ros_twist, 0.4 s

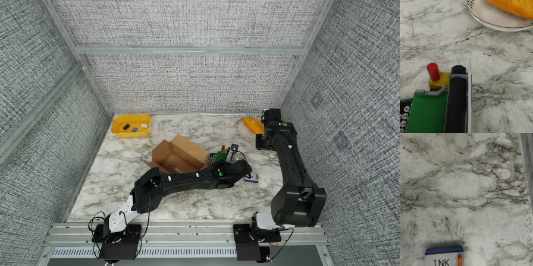R 327 -366 218, 36 -21 -91, -17 -97 16, 37. L 296 -209 153, 83 -25 -50, -29 -96 0, 2. Camera -125 -52 873, 63 -1 -78, 0 -100 0

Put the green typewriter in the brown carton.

right_twist: {linear: {x: 0.000, y: 0.000, z: 0.000}, angular: {x: 0.00, y: 0.00, z: 0.00}}
right_gripper: {position: 0.039}
left_twist: {linear: {x: 0.027, y: 0.025, z: 0.052}, angular: {x: 0.12, y: 0.08, z: -0.09}}
left_gripper: {position: 0.000}
